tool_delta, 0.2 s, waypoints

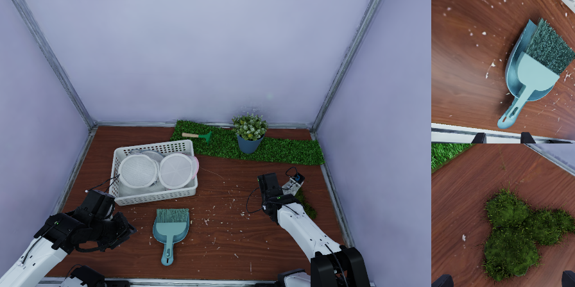R 265 805 397, 52 71 48, 67 2 -74, 90. L -273 772 258, 36 90 24, 74 -43 52, 29. Camera 907, 0 77 63, 100 0 0

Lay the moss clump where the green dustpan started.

R498507498496498498501 L500499500501501500501
